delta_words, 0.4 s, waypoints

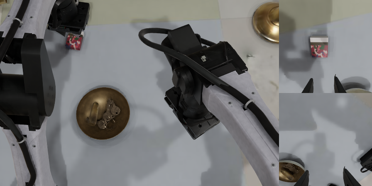R 100 709 210, 0 100 -2, 55 -1 -83, 52. L -165 760 442, 0 100 1, 99 0 -15, 30. Camera 847, 0 94 35, 100 0 0

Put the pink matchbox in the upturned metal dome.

R open 1 L left 11 down 39 away 26 cw 1
